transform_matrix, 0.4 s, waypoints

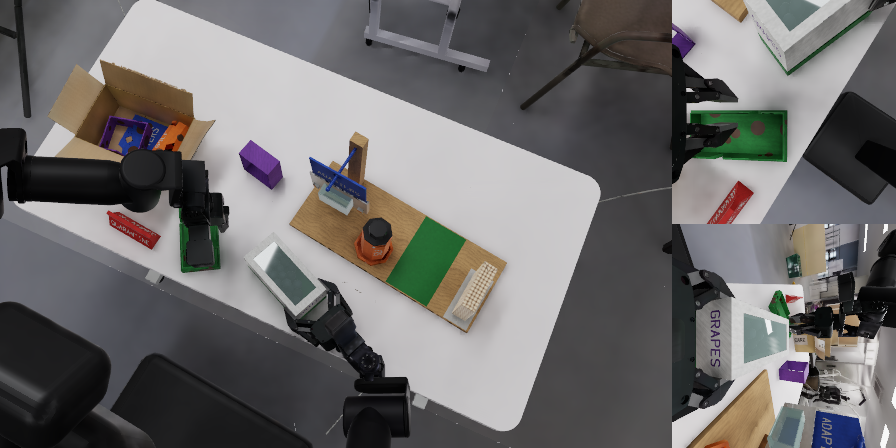R 386 -126 43, 31 91 -27, 95 -32 0, 81. L 421 112 51, -1 0 -100, -58 82 0, 29. Camera 188 -314 1340, 27 15 -95, 49 -87 0
right matrix: 0.091 0.946 0.312 0.386 0.257 -0.325 0.910 -0.126 0.962 -0.003 -0.272 0.043; gripper: 0.081
left matrix: -0.817 -0.576 -0.008 0.421 -0.576 0.817 -0.005 0.112 0.009 0.000 -1.000 0.051; gripper: 0.029

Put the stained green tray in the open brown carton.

right matrix: 0.089 0.946 0.312 0.386 0.257 -0.324 0.910 -0.126 0.962 -0.001 -0.272 0.037; gripper: 0.041
left matrix: -0.817 -0.576 -0.012 0.420 -0.576 0.817 -0.004 0.112 0.012 0.004 -1.000 0.033; gripper: 0.028
